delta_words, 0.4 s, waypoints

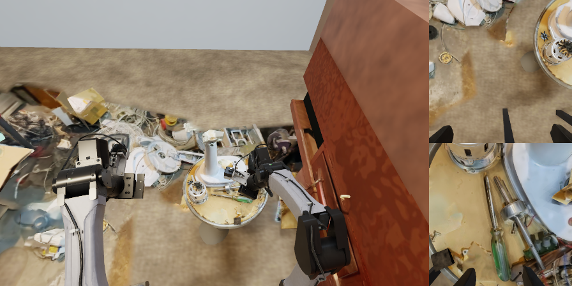R 123 776 436, -36 90 25, 34 -12 93, 45. L -254 582 329, 1 89 46, 100 -2 2, 92. Camera 893, 1 75 66, 100 -2 0

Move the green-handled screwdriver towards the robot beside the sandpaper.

R right 11 down 33 away 4 ccw 9 tipleft 2 close 1 L right 0
